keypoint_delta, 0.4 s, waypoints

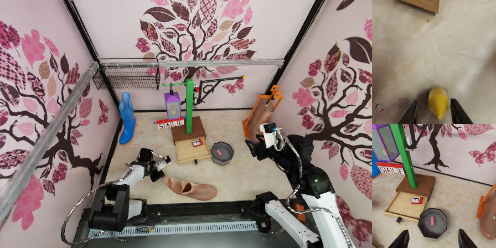R 296 550 366, -38 39 84, 91 0 42, 54. L -146 880 347, 39 89 25, 54 0 -84, 40. Camera 911, 0 77 64, 100 0 0

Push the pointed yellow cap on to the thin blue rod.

R500500500504500502496500498 L507511502499499503504499496
